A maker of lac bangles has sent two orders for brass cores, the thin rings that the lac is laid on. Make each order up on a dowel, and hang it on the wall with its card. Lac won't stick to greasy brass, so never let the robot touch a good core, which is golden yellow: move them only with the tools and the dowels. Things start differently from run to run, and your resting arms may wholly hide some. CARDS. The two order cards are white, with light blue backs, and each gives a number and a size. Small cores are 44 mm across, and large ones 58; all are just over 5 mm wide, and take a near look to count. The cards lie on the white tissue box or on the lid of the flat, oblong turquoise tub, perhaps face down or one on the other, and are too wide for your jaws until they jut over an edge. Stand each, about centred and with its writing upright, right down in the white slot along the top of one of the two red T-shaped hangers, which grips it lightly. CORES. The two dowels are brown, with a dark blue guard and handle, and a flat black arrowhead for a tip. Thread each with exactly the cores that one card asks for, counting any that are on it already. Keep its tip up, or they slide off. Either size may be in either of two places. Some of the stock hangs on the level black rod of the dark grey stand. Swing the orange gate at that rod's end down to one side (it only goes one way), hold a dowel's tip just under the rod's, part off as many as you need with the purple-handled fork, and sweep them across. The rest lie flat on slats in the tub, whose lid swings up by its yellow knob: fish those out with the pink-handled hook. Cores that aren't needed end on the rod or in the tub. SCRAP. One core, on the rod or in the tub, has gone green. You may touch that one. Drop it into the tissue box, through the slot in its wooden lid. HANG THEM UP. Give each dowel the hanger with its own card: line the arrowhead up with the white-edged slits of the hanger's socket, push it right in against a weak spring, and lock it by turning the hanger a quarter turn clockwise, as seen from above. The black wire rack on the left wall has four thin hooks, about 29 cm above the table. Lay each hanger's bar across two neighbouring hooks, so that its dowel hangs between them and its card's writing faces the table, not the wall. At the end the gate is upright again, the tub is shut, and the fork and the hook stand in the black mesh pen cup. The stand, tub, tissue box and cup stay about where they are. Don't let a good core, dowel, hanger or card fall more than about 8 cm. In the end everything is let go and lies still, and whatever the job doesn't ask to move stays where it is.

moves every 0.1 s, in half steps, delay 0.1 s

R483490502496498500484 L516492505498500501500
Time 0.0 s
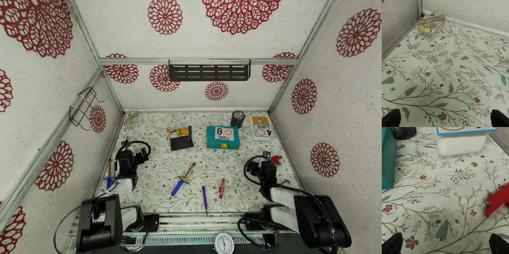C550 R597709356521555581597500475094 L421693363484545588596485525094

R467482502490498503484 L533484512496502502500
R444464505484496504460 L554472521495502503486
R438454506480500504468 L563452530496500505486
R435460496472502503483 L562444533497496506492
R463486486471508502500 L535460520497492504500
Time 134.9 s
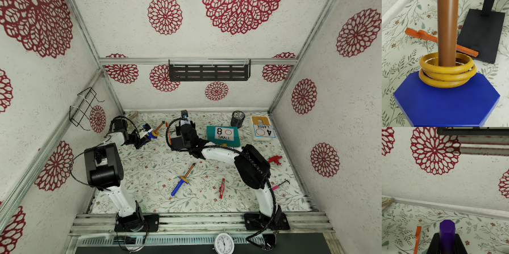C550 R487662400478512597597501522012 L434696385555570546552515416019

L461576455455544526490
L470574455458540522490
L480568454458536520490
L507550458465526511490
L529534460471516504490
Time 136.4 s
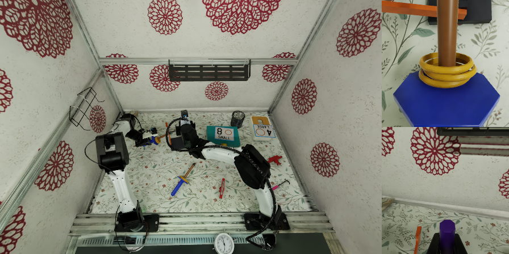C550 R487662400478512597597502522012 L434708387546587517523507403019

L511514469483498493490
L511514469483498493490
L511514469483498493490
L511512469481498494490
L509512470484500495490
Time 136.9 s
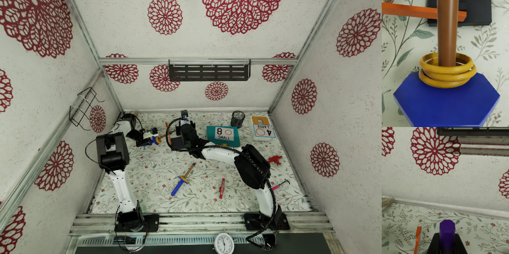C550 R487662400478512597597502522012 L434708387546587517524506403019

L508510473486500494490
L508510480489500497490
L507508487492500497490
L505506493
L504504498
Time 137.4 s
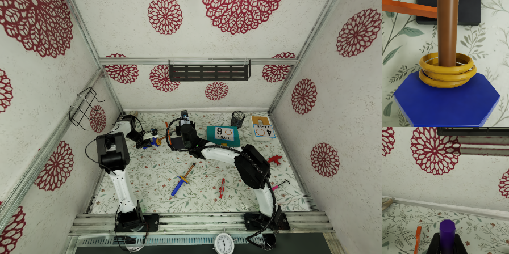C550 R487662400478512597597502522012 L435709384547588512525500403019

hold
hold
L502498504
hold
L500498504
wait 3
L500496504
L500496504
R500502500 L499496503
R498506501 L499498503
R493508499 L499498503
R487510498 L499498503
R481508494
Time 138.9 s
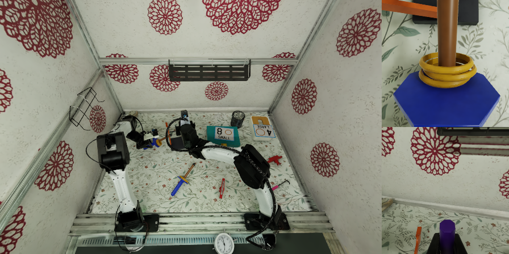C550 R486662400477511597597502523012 L435710383548587510524498403019

R477510492 L499498503
R476510492 L499498503
R478510493
R480510492
R480510492
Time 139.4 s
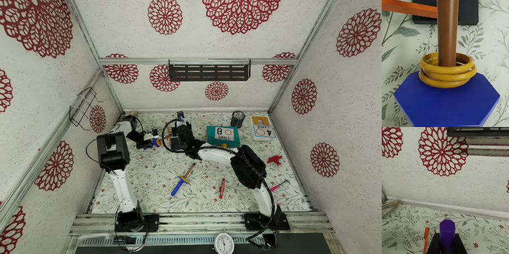C550 R481662399475510596597503525012 L435710383548587510524498403019

R478508493497504495490
R477510494497504495490
R477508494497504495490
R477508494497504495490
R478508493495504496490
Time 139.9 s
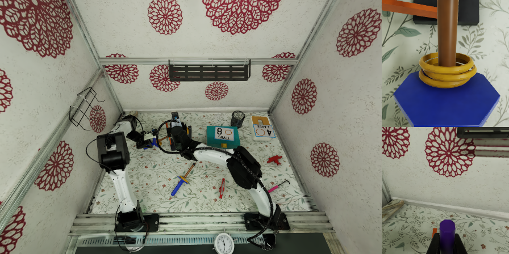C550 R475661397475510596597502525012 L435710383548587511524499403019

R477506494
R484506495
R486508494
R491510496
R492514497496504497490
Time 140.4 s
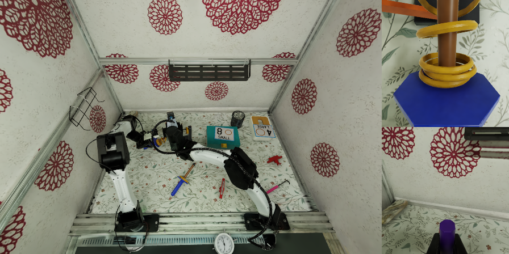C550 R470660396475510596597502525012 L435710384548587511524499403019

R491514496496504497490
R492514497495504496490
R494514497497506495490
R496514497497506495490
R499516498497506495490
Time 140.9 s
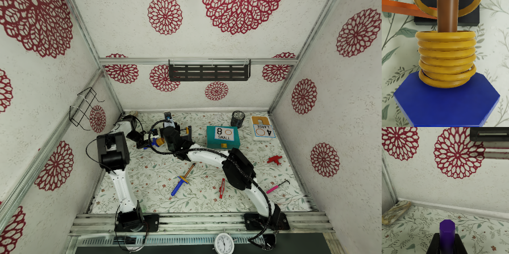C550 R466659395474510596597503526012 L435710384548587511524499403019

R503516501495506494490
R505516502495506494490
R508516503495506496490
R510518502497504495490
R509518500497504495490
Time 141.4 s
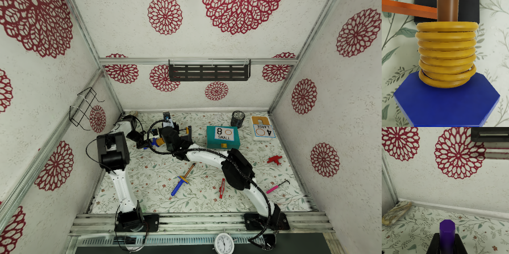C550 R466659395475510596597503525012 L435710384548587511524499403019

R507520501496504493490
R507518501497504495490
R507518501497504495490
R504514500
R502514499
R502512499
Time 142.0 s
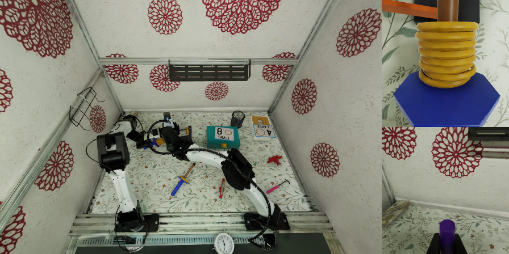C550 R467659396477511597597502523012 L435710384548587511524499403019

R500510500
R499506498
hold
hold
hold
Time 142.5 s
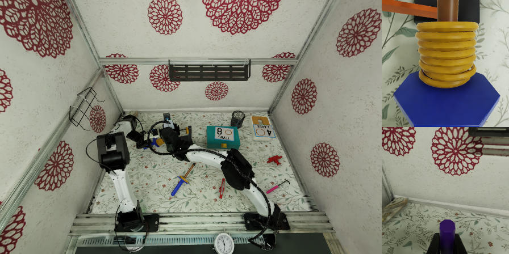C550 R467661395477512597597501523012 L435710384547587511524499403019

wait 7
R498492501
R497486499
R497466499
R495446498
R495416498
R499394498
R503404496
R505420497
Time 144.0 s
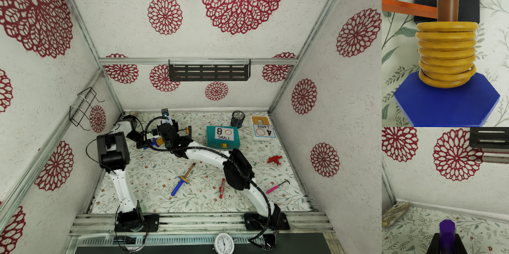C550 R465653396477512597597501523012 L435710384547587511524499403019

R525446505 L492502497501500497490
R543462513498502501490 L482504496
R567470524 L471506493501500493490
R587460533 L462508488502502490490
R601444542503502510490 L457512487501502488490
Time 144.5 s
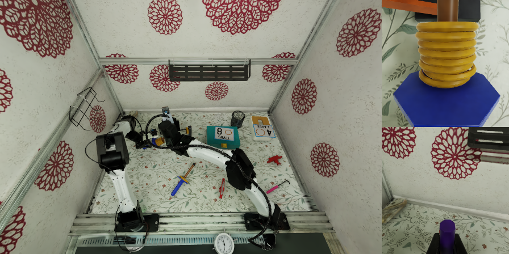C550 R469654397478517596597497523012 L433710383547587512524500403019

R575426531507500514490 L474512489501502488490
R565424525510498515490 L481508490500504487490
R561432522510496515490 L481500490500504487490
R575444526507496512490 L477494487499504485490
R565440525508498511490 L477494492500502487490
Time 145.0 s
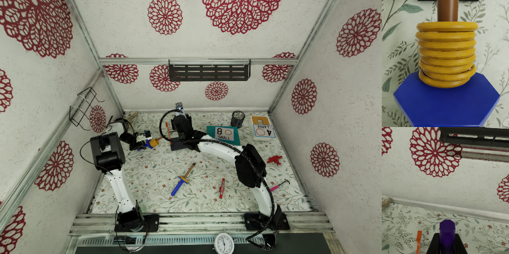C550 R485655404481519596598497520012 L424710381549586513524500403019

R572436530508498511490 L483482489501502488490
R571436528510498511490 L492474484501504488490
R578440529509498509490 L494462480502504487490
R568440525508500507490 L495462487502502487490
R592444537509506504490 L512446480509502486490
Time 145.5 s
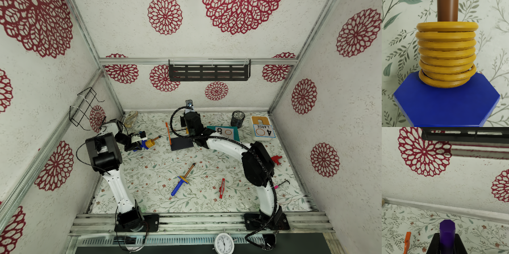C550 R494655409478520595597502522012 L420709378551585512524499403019

R616448548509512500490 L531428473513502486490
R639452558509518495490 L548414463518504484490
R632452553510522493490 L541428471515502485490
R620456548511524490490 L532450483510502485490
R612466541506520490490 L538456478509502484490
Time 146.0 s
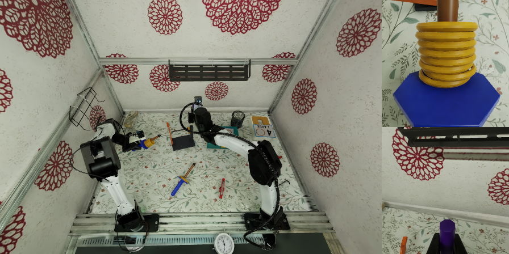C550 R506654415478519595597506522012 L422698373553583517523505403019

R584464526506508495490 L551448464511502483490
R578460524505502497490 L561428457516504483490
R564454518506498499490 L550426474519502485490
R573450523507500501490 L551430477518502484490
R572452521507498501490 L553442472513502482490
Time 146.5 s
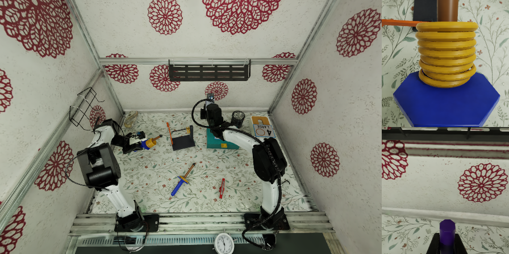C550 R523657423488522597599502512012 L428689367556580522523511403019

R577454525507496501490 L558442465512502480490
R562454519507496501490 L550448474511502483490
R562452519507496501490 L539456484509500484490
R563456521506496499490 L529470491505500484490
R569458524506496499490 L525480491501500486490
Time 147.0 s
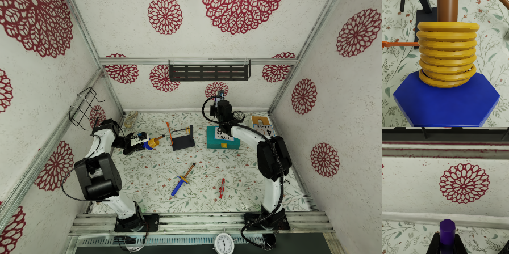C550 R537658429490524597600502509012 L434682362559576527522517404019

R563458521506498499490 L523482492501500486490
R564460523506498499490 L521482493502500487490
R561464526505496497490 L520484496502500487490
R570466533505496497490 L519486497501500488490
R559464530505498497490 L519486497501500488490
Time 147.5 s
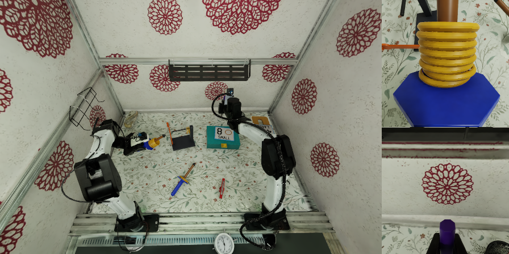C550 R551658434493525597600503507012 L435681362560575527522517404019

R559474535 L519486497501500488490
R557488535501496497490 L516488496502500490490
R567496542498496496490 L510490497501500493490
R558492533 L506494499
R561490534500500496490
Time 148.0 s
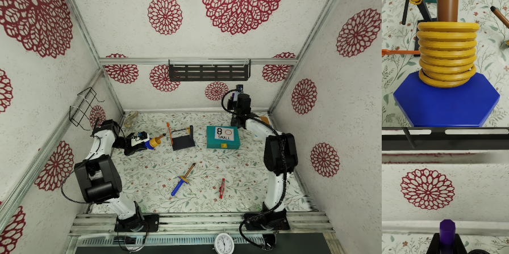C550 R565658441496526597600503503012 L437679361564572528523517404019

R553490533500498496490
R554490535500498496490
R555492532498500496490
R542490521
R527494517
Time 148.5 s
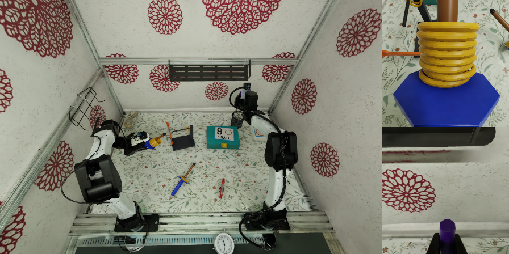C550 R577660447500528596600503499012 L438679361564571528523516404019

R516498514503496496490
R515502515503496496490
R516498514504496495490
R518490513504496495490
R518484513507496496490
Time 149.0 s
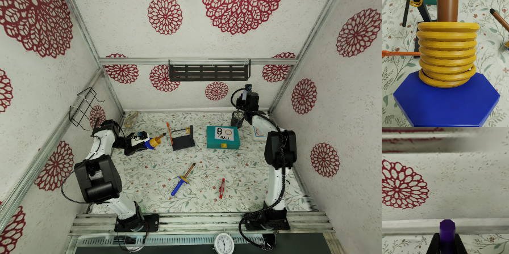C550 R580665448501532595600502499012 L438679361564571528523516404019

R516484514507496496490
R514484513508496498490
R509484513510496497490
R507476512510496497490
R506474511510496497490
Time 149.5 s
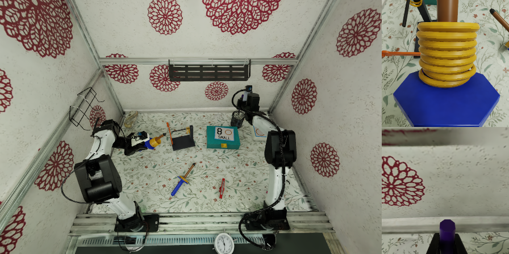C550 R581668449501533594600502498012 L438679361564571528523516404019

R505474509510496497490
R505474509510496497490
R505474509510496497490
R506476508508496498490
R506478508508496498490
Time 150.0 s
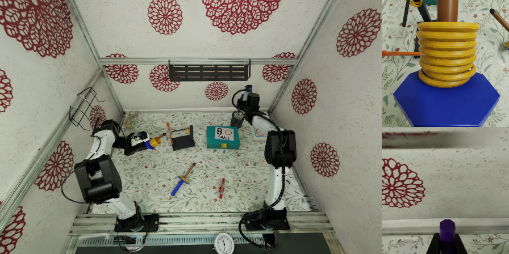C550 R581667449500531595600502499012 L438679361564571528523516404019

R505482506505498497490
R500484504
R496490502
R496496500
hold
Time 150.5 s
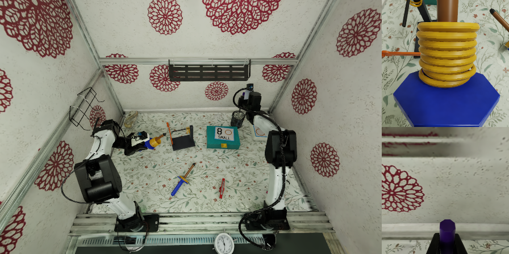C550 R582664450500529596600501500012 L438679361564571528523516404019

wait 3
R499514498
R499526498
R499556498
R498586496
R499610494
R500606496
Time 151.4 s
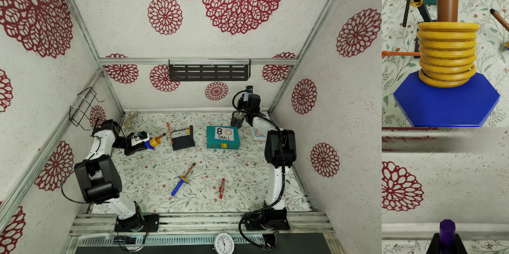C550 R583670450500528596600501500012 L438679361564571528523516404019

R500576496
R498548496
R498534496
R498532496
R497540495
